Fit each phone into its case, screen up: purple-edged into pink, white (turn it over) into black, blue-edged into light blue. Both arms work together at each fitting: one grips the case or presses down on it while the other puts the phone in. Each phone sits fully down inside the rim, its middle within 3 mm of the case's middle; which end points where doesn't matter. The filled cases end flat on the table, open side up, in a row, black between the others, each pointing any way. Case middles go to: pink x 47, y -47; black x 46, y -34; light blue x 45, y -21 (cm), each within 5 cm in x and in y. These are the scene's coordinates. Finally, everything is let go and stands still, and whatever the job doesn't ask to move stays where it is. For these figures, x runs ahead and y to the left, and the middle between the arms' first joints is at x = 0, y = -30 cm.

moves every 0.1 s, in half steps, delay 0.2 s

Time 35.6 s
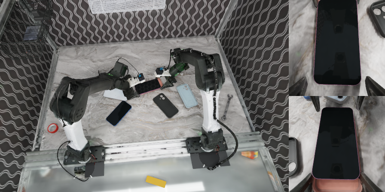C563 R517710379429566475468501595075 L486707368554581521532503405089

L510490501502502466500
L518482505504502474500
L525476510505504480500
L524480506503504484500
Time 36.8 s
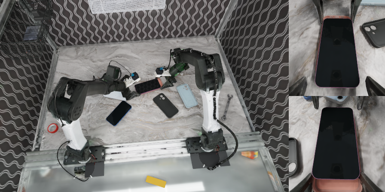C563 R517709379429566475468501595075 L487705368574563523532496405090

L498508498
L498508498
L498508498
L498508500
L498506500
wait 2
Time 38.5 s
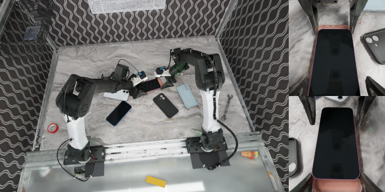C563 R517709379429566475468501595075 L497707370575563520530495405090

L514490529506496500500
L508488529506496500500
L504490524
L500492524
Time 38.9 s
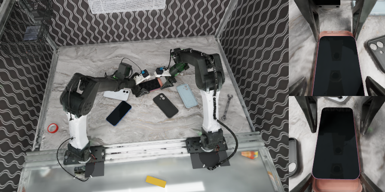C563 R517709379429566475468501595075 L501707373575563521530496405090

L498496524
L499496520
L497496514
L497496514
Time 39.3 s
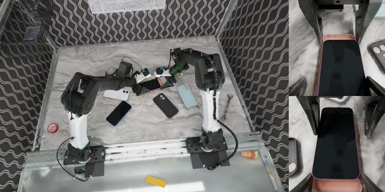C563 R517709379429566475468501595075 L501706375575562522530496405090

L497494512
L497496512
L497496512
L497496512
L497496512
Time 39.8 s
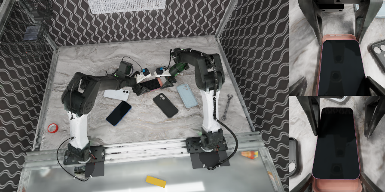C563 R517709379429566475468501595075 L502707375575562521530496405090

L497496510
L495498508
L496498506
L496498506
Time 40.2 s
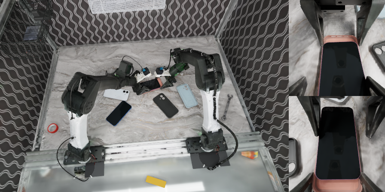C563 R517709379428565475468501595075 L502706376575563522530496405090

L496498506
L496498506
L498498506
L498498506
L498498506
L498498504
L498500504
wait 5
L499496492
L495494480500502502500
L486486471
L475478464502504500500
L463474461502504500486
L457472461502504498486
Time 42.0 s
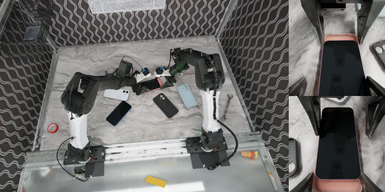C563 R517709379429565475468501595075 L500706375574563522531497405090

L453478460500504498474
L447486462498504498481
R500502506 L455490453496508498472
R499502508 L466492443494512496481
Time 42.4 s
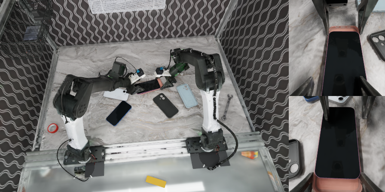C563 R517709378429565474468503595075 L492704374573564526534500406064

R499502508 L472492442494512494478
R499502508 L478494444493512491487
R499502508 L490504445491512491491
R500502506 L500510448489512491500
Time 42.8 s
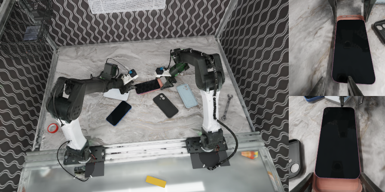C563 R517709378429565473468503595075 L482704373571564530536503407032

R500500506 L516510451489512491500
L525506458491512491500
L533502462491512489500
L537504461491512491500
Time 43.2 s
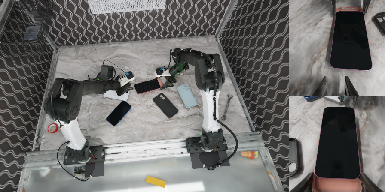C563 R517709378429565475468501595075 L478706372570565530537502407026

L539506463489512491500
L543508463489512491500
L543508465487512491500
L542508469486510493500
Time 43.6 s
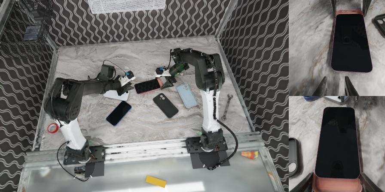C563 R517709379429565475468501595075 L480705372571564530536504407026

L542504473488510493500
L544502475488510493500
L542504475488508493500
L540506473488508493500
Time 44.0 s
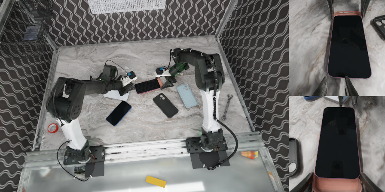C563 R517709379429566475468501595075 L482706372571564529535503406026

L538508471488508493500
L538512469488510495500
L532512468486508495500
L528512468486508495500
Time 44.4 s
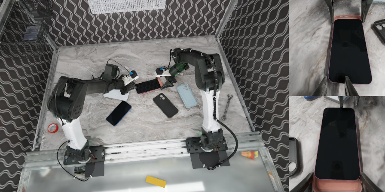C563 R517710379429566475467501595075 L484705373572563529535504406026

L527512466486508495500
L525512466486508495500
L525512466486508495500
L525512466486508495500
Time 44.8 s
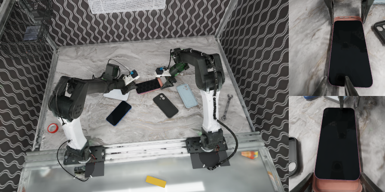C563 R517710379429566475467501595075 L485705374572563529535504406026

L522512468488508497500
L514510471488508497500
L506510478490504499500
L499510484492502499500
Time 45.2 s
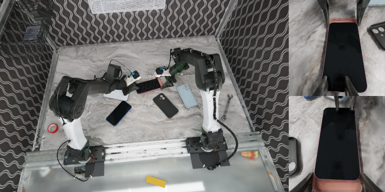C563 R517709379429566475467501595075 L488705372574562527533501406026

L497510488494502502500
L497510490
L497510492
L497510492
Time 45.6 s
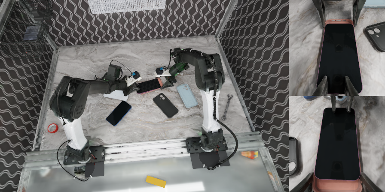C563 R517709379429566475467501595075 L489705371575562524532499405026

L494508494
L494508494
L496508494
L496508494
L494508496
L496508496
L496508496
L496508496
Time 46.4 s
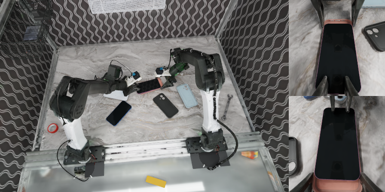C563 R517709379429566475467501595075 L489705370575562524531499405026

L496508496
L496506496
L496506498
L496506498
L496506498
L496506498
L496506498
L496506498
L496506498
L498506498
L498506498
L498504498
L494496494
L493486489498502502500
L483482487
L475476488
L467476492504500498500
L456478499508498497500
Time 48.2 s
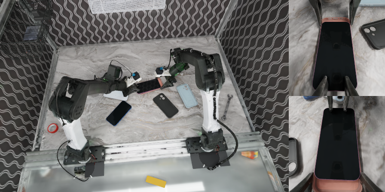C563 R517709379429566475468501595075 L488705369574563522530497405026

L462488505510498495500
R502504500 L475486516517498493500
R506508500 L498472534527500490500
R506508500502498494490 L502480534525500492500
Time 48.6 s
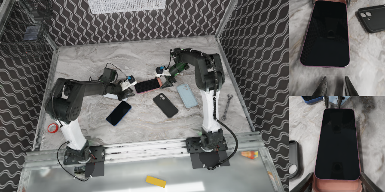C563 R516708379427564475468502595075 L481709363572568517532489406026

R506508500 L504484532521498493500
R506508500 L508490533518498495500
R506508500 L506490532518498495500
R506508500 L506488530516498495500
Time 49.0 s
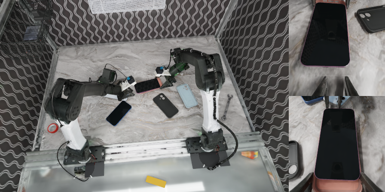C563 R516708379427564475468502595075 L481709363573566518531491405026

R506508500 L504488528516498497500
R506506500 L504488526514498497500
R504506500 L504488526514498497500
L504488526514498497500
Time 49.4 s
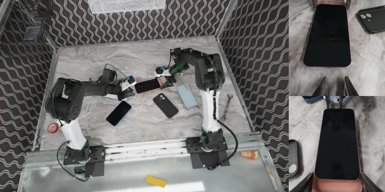C563 R516709379428564475468502595075 L481709364574565518531492405026

L504488524514498497500
L502486522512498497500
L503486518510500497500
L503486514508500497500
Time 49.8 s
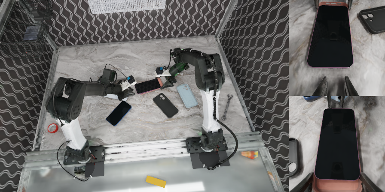C563 R517709379429566475468501595075 L481709365574565520531494405026

L503486512508500497500
L503486510506500496500
L503486508506502496500
L504486506504502496500
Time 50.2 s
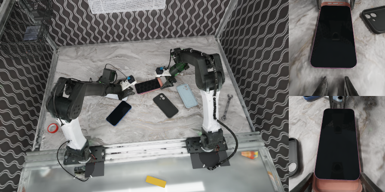C563 R517709379429566475468501595075 L481710366573565522532496405026

L504486506504502496500
L506486506504502496500
L506486504504502496500
L506486504504502496500
L506488504
L506488502
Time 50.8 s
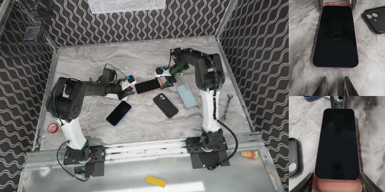C563 R517709379429566475468501595075 L481709366573564522532497405026

L504490502
L504490502
L504492502
L502492502
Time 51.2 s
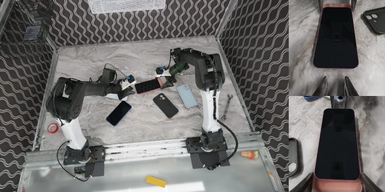C563 R517709379429566475468501595075 L481709366574564522532497405026

L502492502
L502494502
L502494502
L502494502
L502494502
L502494502
L502496502
hold
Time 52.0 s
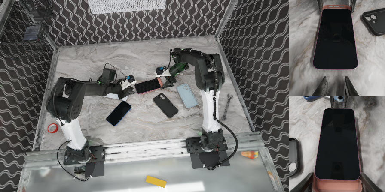C563 R517709379429566475468501595075 L481709367574563522531497405026

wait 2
L504502502
L506504504
L508504505
L510510505
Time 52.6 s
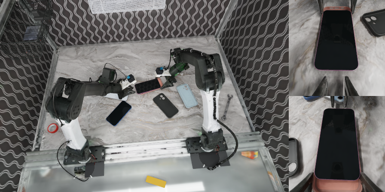C563 R517709379429566475468501595075 L481708367574563523531498405026

L512514501
L514516499
L512518499494498502500
L512522499494496504500
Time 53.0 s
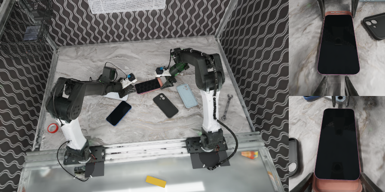C563 R517709379429566475468501595075 L483706368575562524531499405026

L510524501494496504500
L510526501494496504500
L510528503494496506500
L510530503494496506500
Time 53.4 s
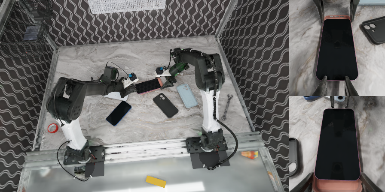C563 R517709379429566475468501595075 L485705368576561524531499405026

L508532503494498506500
L508534501494498506500
L504532500494496506500
L502532498494496506500
